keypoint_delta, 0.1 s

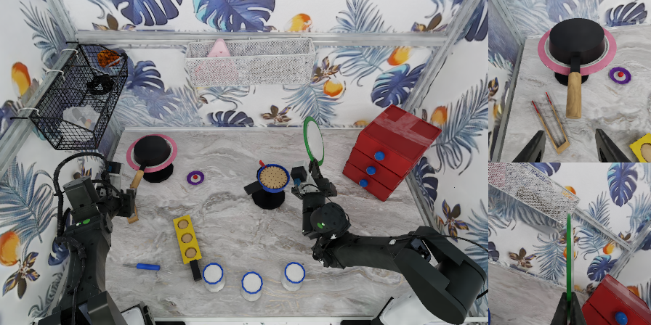R 193 613 486, 10 -21 97, 82 -53 -21, 4. L -336 703 455, 5 56 83, 99 5 -10, 52. Camera 874, 0 78 62, 100 -1 0

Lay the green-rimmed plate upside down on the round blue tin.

R482507491500511502486508504 L500500500504500499495500500
